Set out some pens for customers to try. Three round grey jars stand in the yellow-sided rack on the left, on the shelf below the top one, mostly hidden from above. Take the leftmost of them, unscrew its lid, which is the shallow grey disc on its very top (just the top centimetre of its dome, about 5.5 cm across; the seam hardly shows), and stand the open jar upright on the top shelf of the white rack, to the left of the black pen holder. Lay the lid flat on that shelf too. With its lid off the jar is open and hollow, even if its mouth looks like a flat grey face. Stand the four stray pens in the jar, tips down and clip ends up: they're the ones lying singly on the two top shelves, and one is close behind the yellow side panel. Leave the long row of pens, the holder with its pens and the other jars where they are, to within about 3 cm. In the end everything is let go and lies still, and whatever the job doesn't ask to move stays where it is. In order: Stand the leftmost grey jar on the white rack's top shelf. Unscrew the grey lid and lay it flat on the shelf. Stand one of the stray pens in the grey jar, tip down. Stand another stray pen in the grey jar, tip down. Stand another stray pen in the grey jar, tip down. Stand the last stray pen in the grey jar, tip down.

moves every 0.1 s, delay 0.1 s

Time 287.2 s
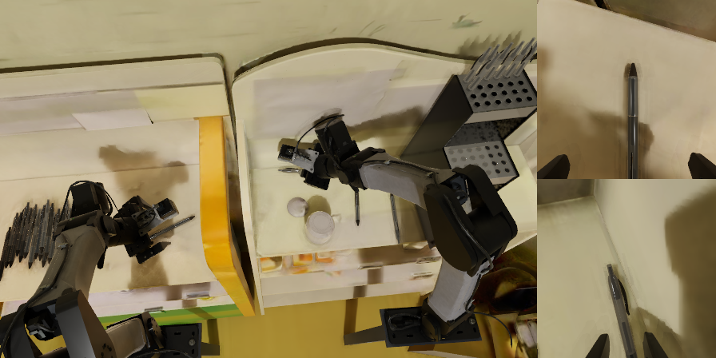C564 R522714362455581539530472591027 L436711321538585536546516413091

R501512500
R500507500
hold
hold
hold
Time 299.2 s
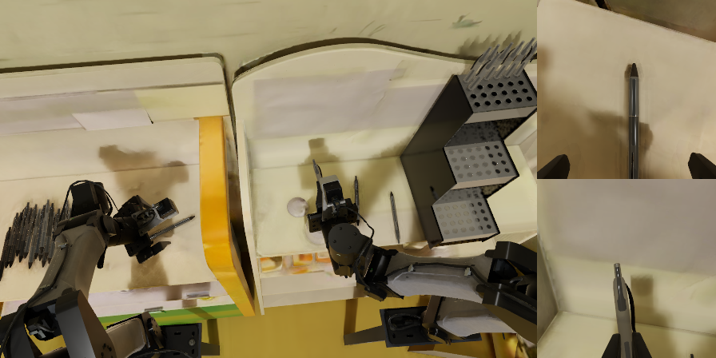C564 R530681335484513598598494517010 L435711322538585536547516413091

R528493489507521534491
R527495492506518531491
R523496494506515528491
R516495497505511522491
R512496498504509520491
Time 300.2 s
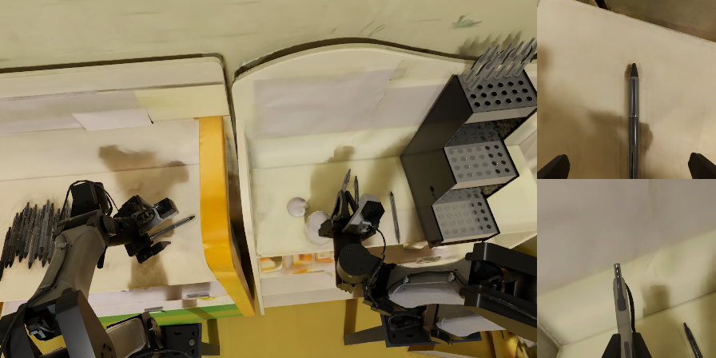C564 R542683330504505600594534494010 L435711322538585536547516413091

R508497500503506513491
R506495501503505511491
R504494501503505509491
R504494501503504508491
R504494501503504507491
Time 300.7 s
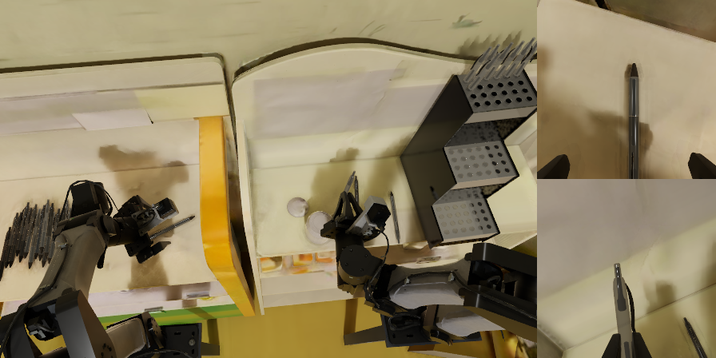C564 R544684329506505600591540493010 L435711322538585536547516413091

R504494502503504506491
R503494502503504506491
R503494501503504506491
R502495501503504506491
R503495501502504505491
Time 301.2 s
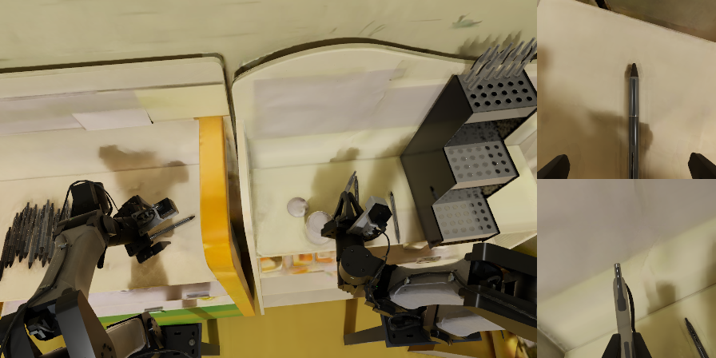C564 R544683329506505600591542493010 L435711322538585536547516413091

R503496502502504505491
R503496502502504504491
R503496502502503504491
R502496501502503504491
R502496501502503504491
R502496501502503504491
R503496502502503504491
R502495502502503504491
R502496501502503504491
R501496501502503504491
R502496501502503504491
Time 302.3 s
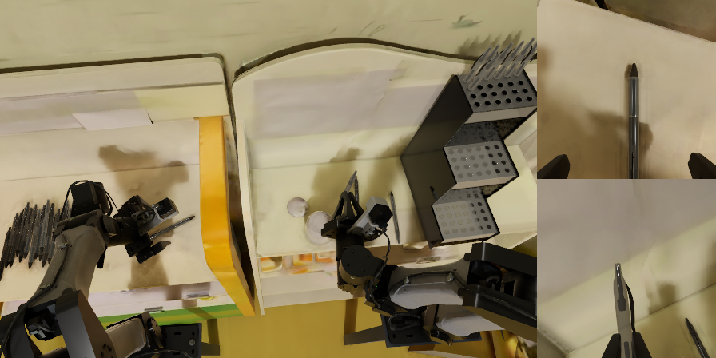C564 R544683329506505600590543493010 L435711322538585536547516413091

R502497501502503504491
R502497501502503504491
R502497501502503503491
R502497501501503503491
R502497501501502503491
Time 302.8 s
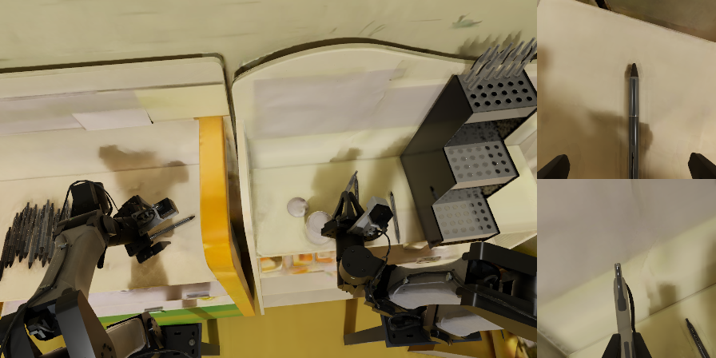C564 R544683329507504600590543492010 L435711322538585536547516413091

R502497501501502503491
R497501510501505501491
R492504519500507500491
R486513514499505496491
R482515505499501496491
R484518495499498495491
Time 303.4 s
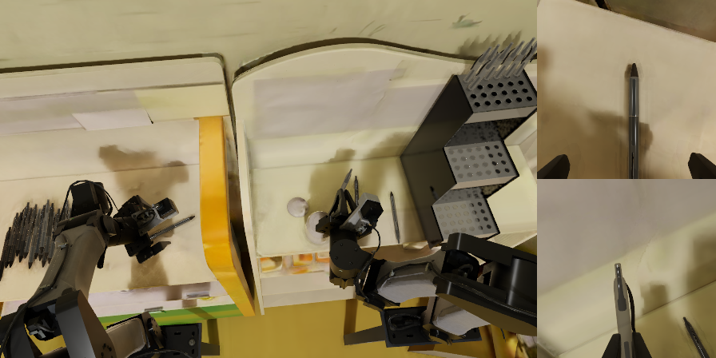C564 R542688332510507599592537488010 L435711322538585536547516413091

R484514492499497496491
R487511492500497496491
R492504496
R493505496501499498491
R494504496501499499491
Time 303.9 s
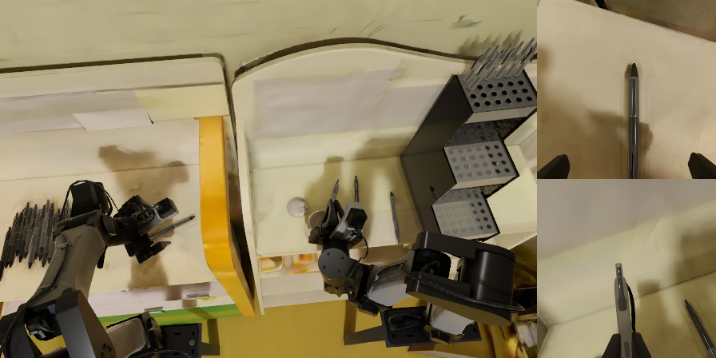C564 R538695330505510599596528493010 L435711322538585536547516413091

R494505495501499498491
R495505495500499498491
R496505495
R497505495500500498491
R497508495500500497491
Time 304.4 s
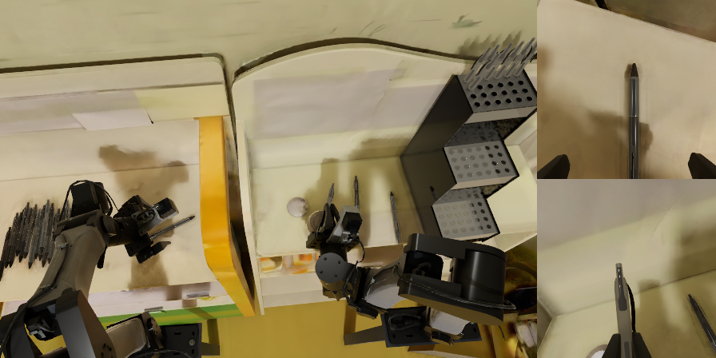C564 R535697328501510599596526496010 L435711322538585536547516413091

R499507497500500497491
R500505498
hold
hold
hold
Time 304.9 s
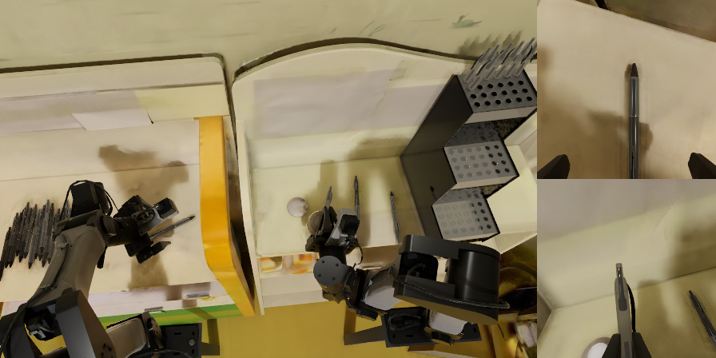C564 R535699327500511599597524497010 L435711322538585536547516413091

R500501499501502500521
R500500500501502500521
R500498500501502501517
R500497501
R500497501
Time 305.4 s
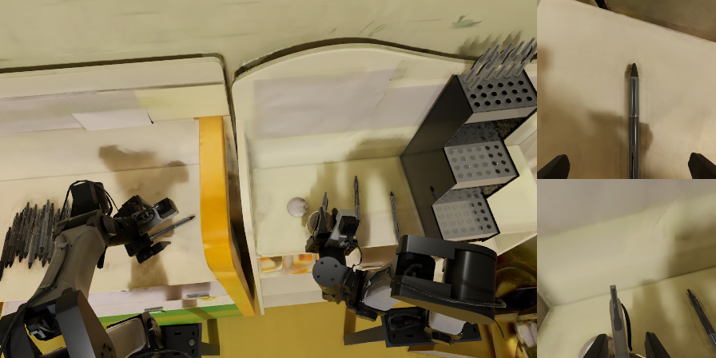C564 R535700327501511599597522497030 L435711322538585536547516413091

R500497501
R499497501
R499497501
R498491488501496503500
R496485474502490504500
R493470471502486507500
R491455477501486510500
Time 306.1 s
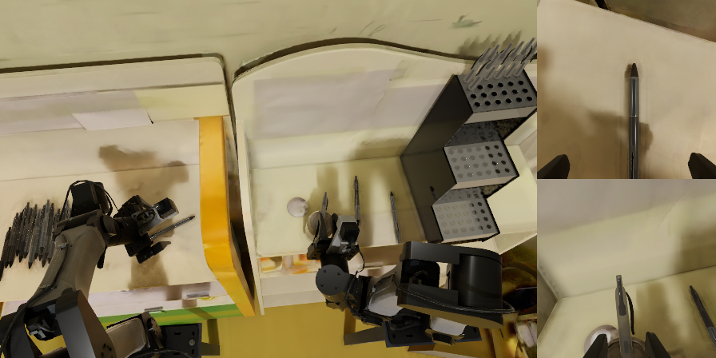C564 R534699321494511599597522504030 L435711322538585536547516413091

R493450496499489508500
R496459508496490502500
R501477521492492495500
R503486530489493492500
R507495534486493492500
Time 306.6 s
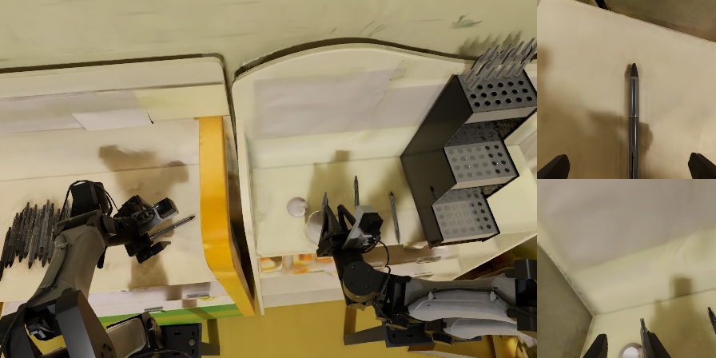C564 R536680322484510598593534511030 L435711322538585536547516413091

R510502534483493493500
R506505526484493495500
R508507523482493498500
R512507523480493500500
R512502521482495502500
